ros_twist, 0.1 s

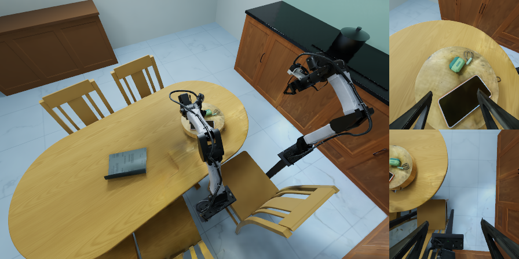R 277 -349 314, 45 3 -89, 3 -100 -1, 92. L 497 137 166, 33 -63 -70, -87 -49 3, 78. Camera -84 501 1007, 48 -27 -84, -49 -87 0

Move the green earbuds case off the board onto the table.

right_twist: {linear: {x: 0.000, y: 0.000, z: 0.000}, angular: {x: 0.00, y: 0.00, z: 0.00}}
right_gripper: {position: 0.092}
left_twist: {linear: {x: 0.047, y: -0.072, z: -0.075}, angular: {x: -0.06, y: -0.11, z: -0.36}}
left_gripper: {position: 0.078}
